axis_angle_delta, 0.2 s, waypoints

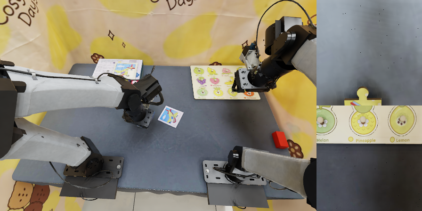R 252 -267 158, 33 2 -94, 6 -100 0, 46. L 174 87 26, 16 -6 -99, -32 -95 1, 47. Camera -88 3 558, 54 4 -84, 5 -100 -1

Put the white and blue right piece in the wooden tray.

right position: 0.0 0.0 0.0; rotation: 0.53 0.39 0.76 0.1; gripper: 4.6
left position: -1.1 0.9 -1.3; rotation: 0.67 0.74 0.00 2.8; gripper: 4.6
